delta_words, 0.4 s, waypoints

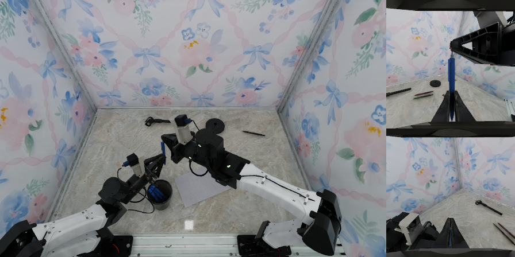R -87 533 390, -82 16 55, 57 22 79, 3. L -104 619 365, 68 -23 70, 67 -20 -72, 9. Camera 888, 1 78 63, 100 -1 0

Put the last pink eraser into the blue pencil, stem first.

R down 9 near 1 tipright 1 close 3 L right 0 tipaway 0 close 9
